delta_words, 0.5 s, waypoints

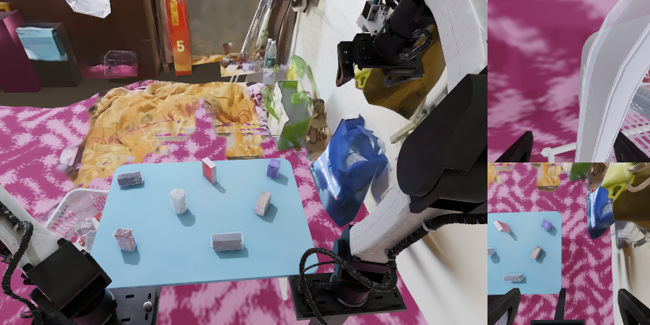R 245 259 522, -3 88 47, 100 0 7, 94. L -492 814 401, 6 99 15, 6 -15 99, 76. Camera 670, 3 68 73, 100 -4 0

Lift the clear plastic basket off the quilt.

L left 10 down 2 away 13 tipaway 1 cw 1 tipleft 2 close 1
